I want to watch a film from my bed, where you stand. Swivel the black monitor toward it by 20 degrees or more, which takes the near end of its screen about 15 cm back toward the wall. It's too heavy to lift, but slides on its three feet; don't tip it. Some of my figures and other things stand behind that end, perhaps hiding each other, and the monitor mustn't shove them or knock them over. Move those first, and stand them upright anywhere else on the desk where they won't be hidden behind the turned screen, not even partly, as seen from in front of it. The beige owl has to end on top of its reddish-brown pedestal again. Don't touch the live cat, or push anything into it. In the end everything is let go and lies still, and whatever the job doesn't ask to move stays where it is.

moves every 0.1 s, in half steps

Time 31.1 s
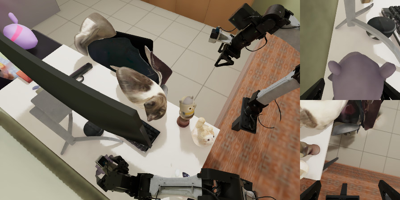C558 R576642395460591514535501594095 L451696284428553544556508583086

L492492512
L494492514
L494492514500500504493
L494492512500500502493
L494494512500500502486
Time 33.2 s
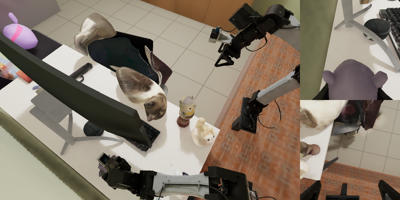C558 R576642395460591514535501594095 L454692286428555543555507583055

L516450496500502508490
L510458498500502508490
L508462498500502506490
L508460498500502508490
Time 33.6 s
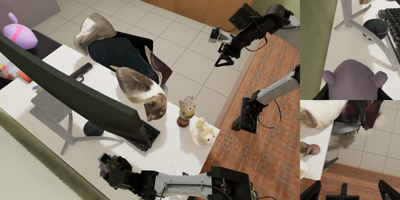C558 R576642395460591514535501594095 L455691285429555543555506583055

L506458498500502508490
L504460498502502508490
L502470498502502506490
L502488498
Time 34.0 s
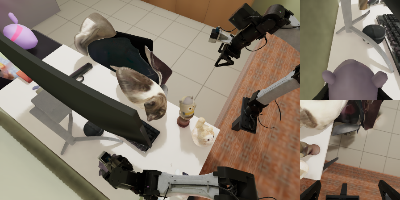C558 R576642395460591514535501594095 L455686286427552544555508583055

hold
L500506498
L500504498
hold
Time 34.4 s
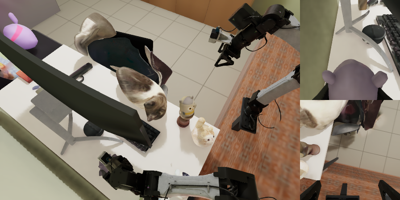C558 R576642395460591514535501594095 L456686285427552544556508583055

hold
hold
hold
L498504500
L498504500
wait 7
L516492498498502500490
L534484496498506498490
L576470494498508498490
L610448492500512498490
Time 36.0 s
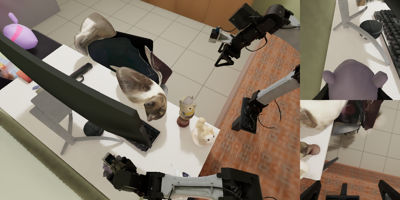C558 R576642395460591514535501594095 L462687284430555545558506581055

L642430489502514500490
L656426491502514500490
L662438493500510498490
L664454495500508494490
